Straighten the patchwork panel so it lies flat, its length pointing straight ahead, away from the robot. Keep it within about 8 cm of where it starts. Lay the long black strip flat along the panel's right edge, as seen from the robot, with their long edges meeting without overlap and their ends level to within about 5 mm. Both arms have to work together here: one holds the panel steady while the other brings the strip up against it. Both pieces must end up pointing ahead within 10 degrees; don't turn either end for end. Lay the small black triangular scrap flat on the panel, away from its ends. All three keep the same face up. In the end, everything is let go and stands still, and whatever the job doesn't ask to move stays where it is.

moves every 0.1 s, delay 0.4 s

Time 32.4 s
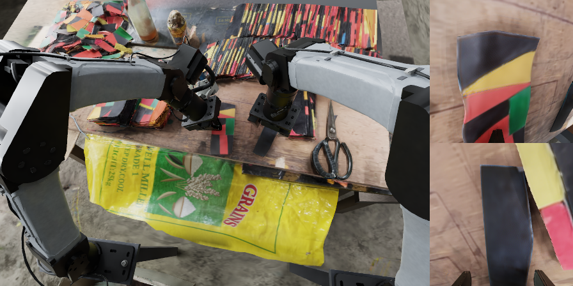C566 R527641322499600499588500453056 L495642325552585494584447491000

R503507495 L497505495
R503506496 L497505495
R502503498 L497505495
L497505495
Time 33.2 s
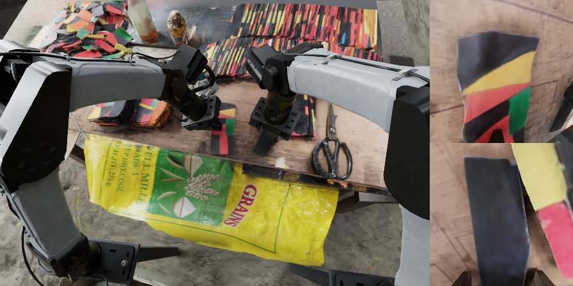C566 R527643321500600497588499453056 L495642325553585494584447491000

R500500500501500500475 L497505495
R502500498500500499488 L497504495
R502500498500500499495 L497505495
R501500498500500499495 L497505495
R502500498500500499495 L497505495
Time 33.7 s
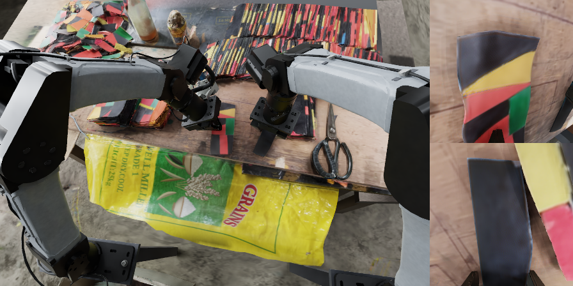C566 R527643321499600498588500453040 L495642325553585494584447491000

R499498498500497499505 L497505495
R496495499500495499500 L497505495
R486495500500488499500 L497505495
R478495502500482499500 L497504496
R478496505501483500500 L497505495
R480496506502484501500 L497505495
R483496506502485501500 L497505495
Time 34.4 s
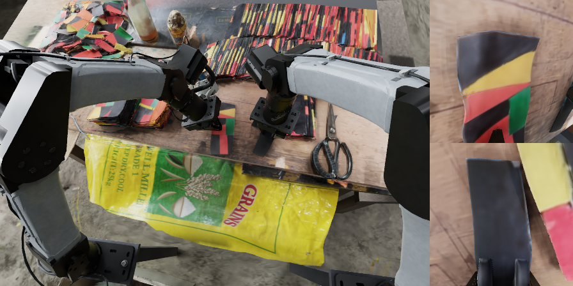C566 R527643321499600497589499455037 L495642325553585494584447491000

R482496505501486500500 L497504495
R483496505501487500500 L497504495
R485496505502489501500 L497505495
R488496505502490501500 L497505496
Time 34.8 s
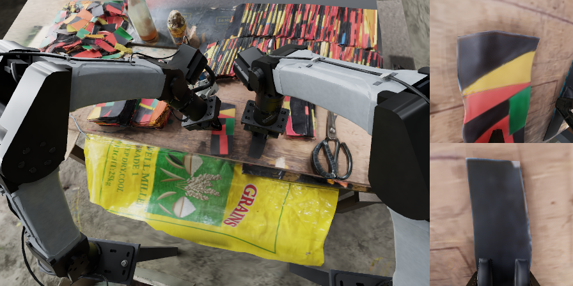C566 R521643320500600497595499469037 L495642325553585494584447491000

R488496505501491501500 L497504495
R486496505501491501500 L497504495
R487496505501492501500 L497505495
R490496504501494501500 L497505495
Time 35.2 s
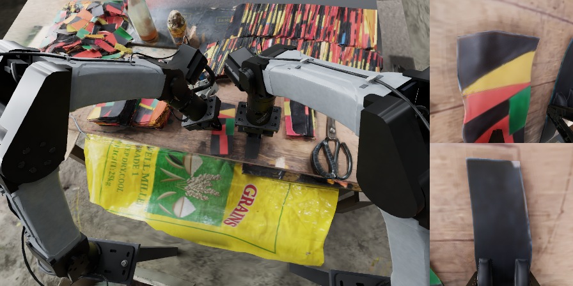C566 R517643320501600497598499480037 L495642325553585494584447491000

R493496504501496501500 L497504495
R494496503 L497505495
R494496503 L497505496
R494496503 L497505495
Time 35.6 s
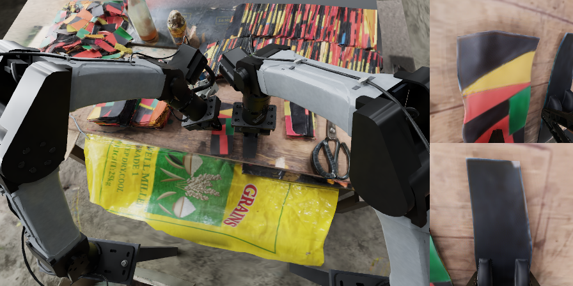C566 R515643321501600497599499487037 L495642325553585494584447491000

R496496503 L497504495
R497497502 L497504496
R499498502 L497505496
L497504496
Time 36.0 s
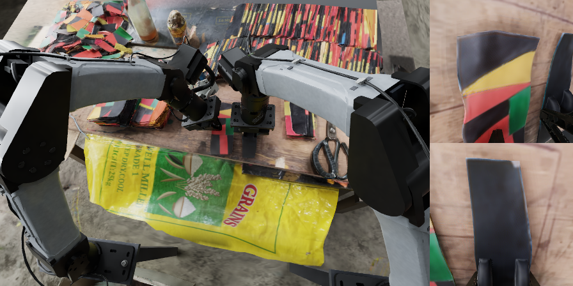C566 R514643321501600497599499489037 L495642325553585494584447491000

L497505495
L497505495
L497505495
R500500500500500500514 L497505495
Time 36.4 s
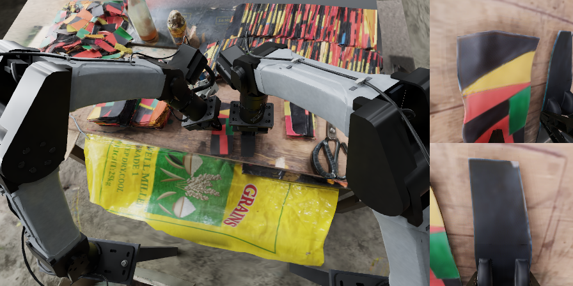C566 R513642322500600498599500490037 L495642325553585494584447491000

R500500500500500500510 L497504495
R500500500500500500505 L497505495
L497505495
L497505495
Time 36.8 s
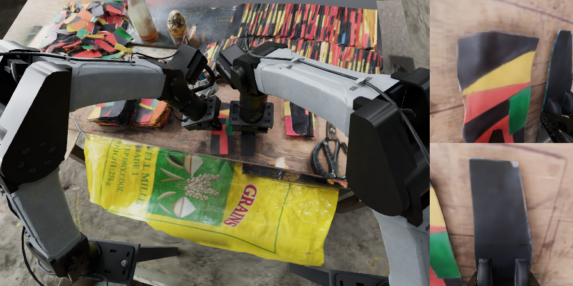C566 R513642322500600498600500490039 L495642325553585494584447491000

L497504495
L497505496
R501504499499500499500 L497504496
R501507498 L497505496
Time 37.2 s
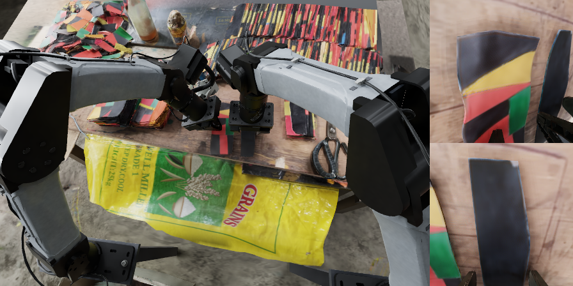C566 R513642322500600498600500490047 L495642325553585494584447491000

R501508498 L497505495
R501504499500500504500 L497505495
R502502499501499510500 L497505495
R504502499502500514500 L497504495
R503501498500500517500 L497505495
R505501498499500517500 L497505495
R506501498499500517500 L497504495
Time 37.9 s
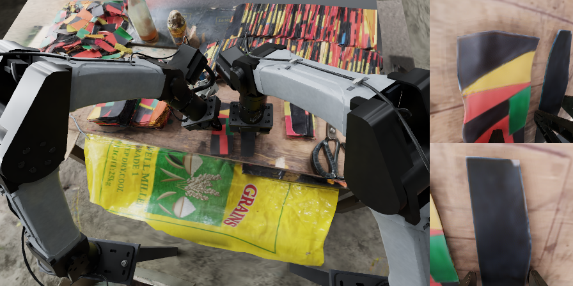C566 R513643322499600498600501491047 L495642325553585494584447491000

R505502497499499511500 L497505496
R505504495499499506500 L497504496
R505505495 L497505495
R506505496 L497505495
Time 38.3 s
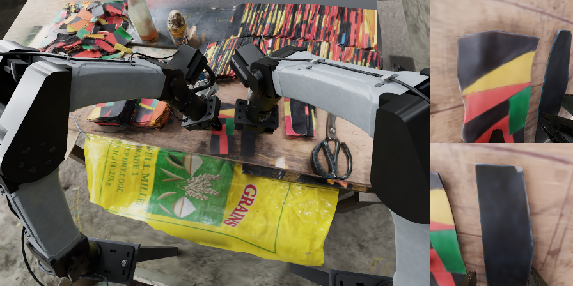C566 R513642323482598501598518490047 L495642325553585494584447491000

R506505496 L497504496
R506505496 L497505495
R506505496 L497505495
R506505496 L497504496
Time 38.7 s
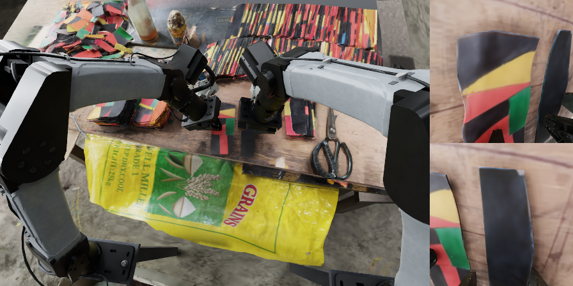C566 R513642323475597501596525491047 L495642325553585494584447491000

R501505496 L497505495
R497505497 L497504495
R494505498 L497504495
R492505500 L497504496
R488505501 L497504496
R487505500 L497504496
R490505499 L497504495
R491505498 L497504495
R491505498 L497505495
R491505498 L497505495
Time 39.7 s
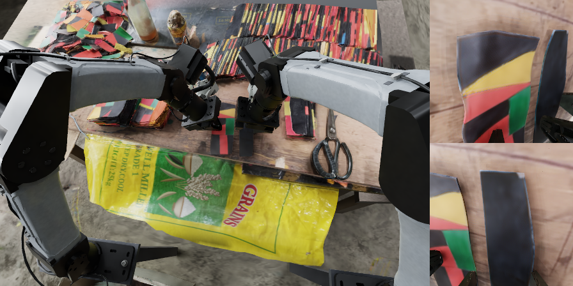C566 R511642324475597501596525492047 L495642325553585494584447491000

R491505498 L497504495
R492505498 L497504496
R492505498 L497505496
R492505498 L497505495
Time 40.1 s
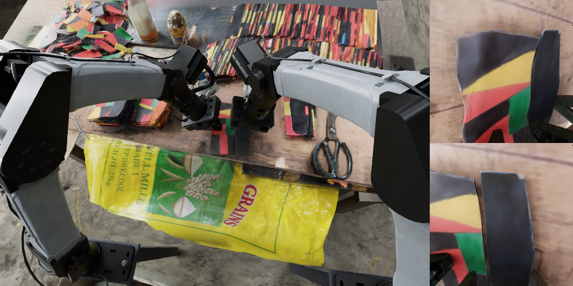C566 R508642324474597502596526492047 L495642325553585494584447491000

R492505498 L497505495
R492505497 L497504495
R492504497 L497505495
R493505497 L497504496
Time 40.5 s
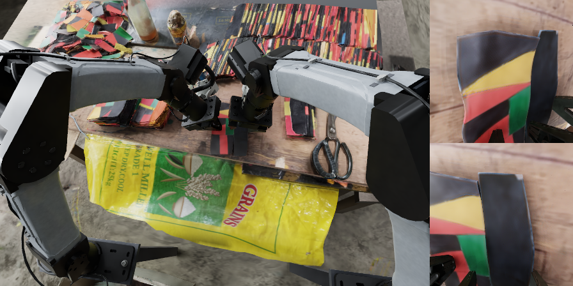C566 R508642324476597501597524491047 L495642325553585493584447491000

R493505497 L497505496
R493505497 L497505496
R500505496 L499504497499500501500
R507505495 L502503499499500500500
R512505495 L502501499500500499500
R517505494 L502498500
R519501493 L503492501501500498500
R520497492 L504486503503500497500
R522487492497501498500 L505477504504500496500
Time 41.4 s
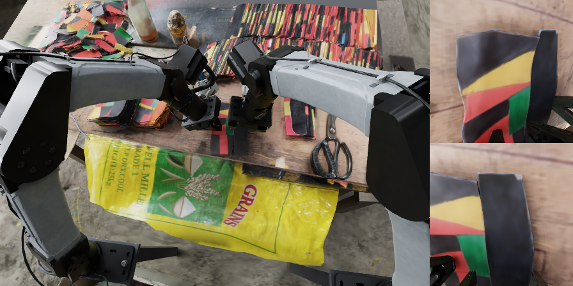C566 R508642324476597502597524491047 L496642325553585493584447491000

R522476493498501498500 L506469506506500494500
R525463496501501500500 L507463507508500493500
R526450502504501504500 L508458509509500492500
R526442504506501507500 L509457510509500492500
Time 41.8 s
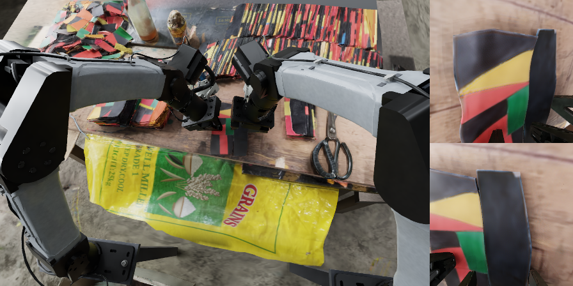C566 R509641324473596501596527492047 L496642325553584493584446491000

R531447502506501508500 L508460509508500493500
R535456498505501508500 L507462509508499493500
R540463493503500507500 L507462509508499493500
R532472492502499505500 L507466508507499494500
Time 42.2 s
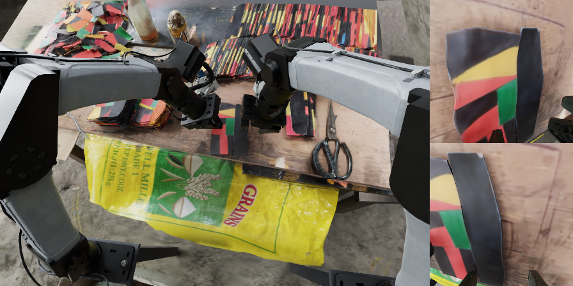C566 R516635321475597496596525489047 L496638325556583495582444490000

R532476492503499505500 L502468511506501499514
R536478491503499505500 L498469515506503504509
R527481490502499504500 L494466527509507510519
R517484494503499503500 L491466539512510514513
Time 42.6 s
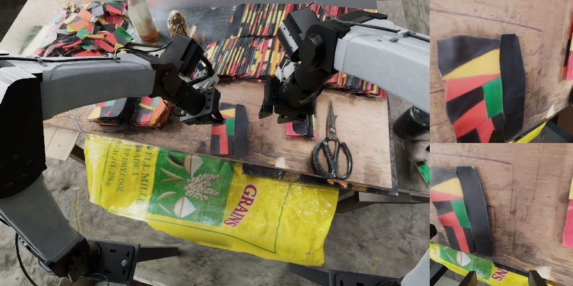C566 R526624322468595500594531487047 L497633326558581498581442487000

R507488494503498502500 L485478542513511518522
R503490493502498502500 L480488541513512521515
R504490493 L476493540512512522522
R504490494 L474495541512513522516
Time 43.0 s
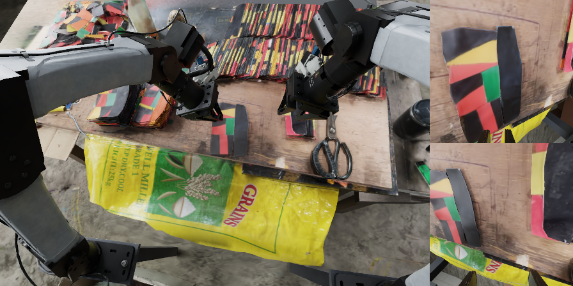C566 R535620322465594501593535486047 L495627326551586493585449485019

R504491496 L480495535512509515508
R502494498 L481497531511508513500
R502498498 L482496526509507513500
R502501499 L483496527508507512500
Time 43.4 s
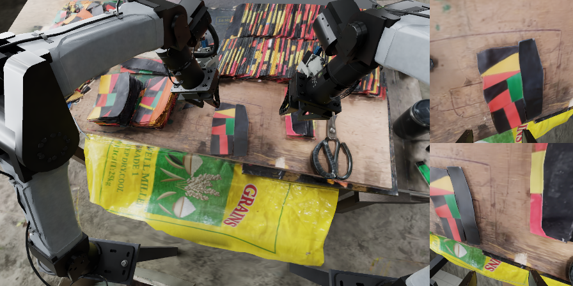C566 R535619321464593501593536488047 L489625334530595490591469473048

R502501500 L484497525508506511500
L488495521508504508500
L490493519507503506500
L491492517506502505500
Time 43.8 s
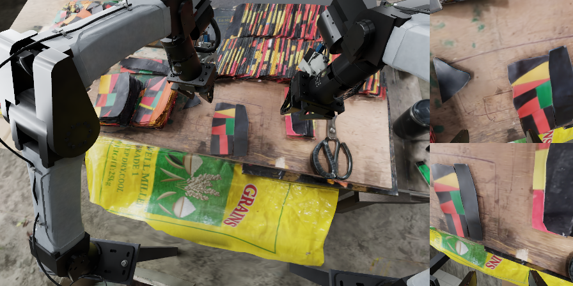C566 R535617320463593502592537490047 L483627339515599492591483463052

L491494518506502505500
L490495517506502506500
L490495517506502506500
L491495516506502505500
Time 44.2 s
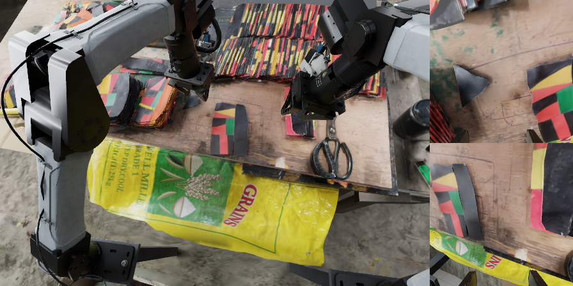C566 R536617320463593502592537489047 L480629342507600493590491458052

L494493515506501504500
L495492513505500502500
L497491512505500501500
L498490512505499501500
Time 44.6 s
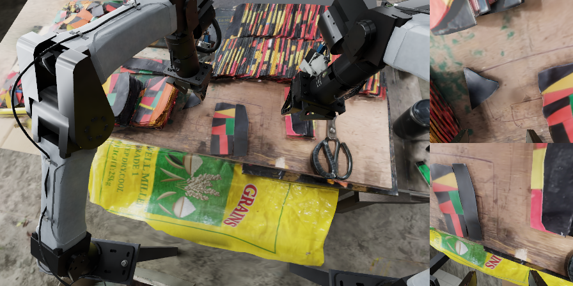C566 R536617320463593502592537489047 L478630344502600494590496456052

L498490512505499501500
L498490512505499501500
L498493509504499501500
L498496505
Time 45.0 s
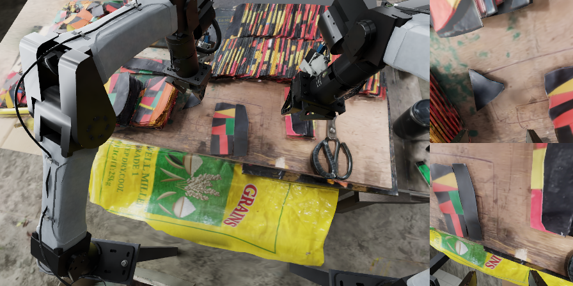C566 R536617320463593502592537489047 L477630345500600494589498455052

L499498502
hold
hold
hold
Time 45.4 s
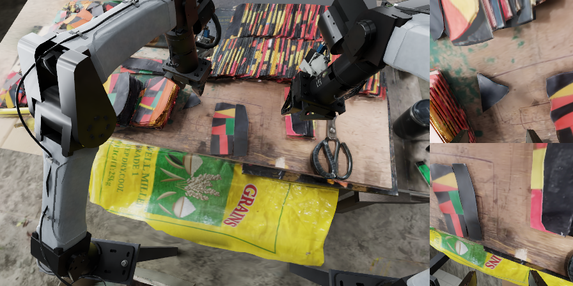C566 R536617320463593502592537489047 L477628347499600498589500455052

hold
L499513501499497499500
L498523503500495499500
L496531502499494500500
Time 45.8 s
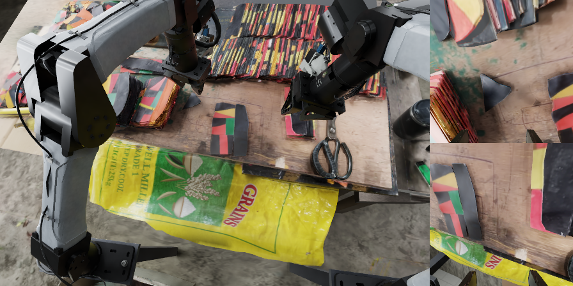C566 R536617320463593502592537489047 L477628348498600499589501455052

L495526496496496501500
L497523494496497501500
L499520495
L499520495
L498518494
L498517494
